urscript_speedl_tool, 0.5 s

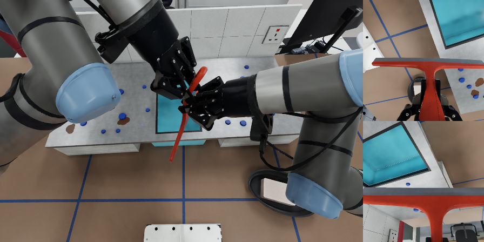R 7 341 231, -76 59 27, -34 -1 -94, 19. L 20 284 228, 50 85 -18, 33 0 94, 35. Camera 700, -1 87 49, 100 1 0

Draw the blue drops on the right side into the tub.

speedl(in_tool([0.001, 0.001, 0.000, 0.00, 0.00, 0.00]), a=5) # right
rq_move(255) # right
speedl(in_tool([0.003, 0.002, 0.001, 0.00, 0.00, 0.00]), a=5) # left
rq_move(63) # left
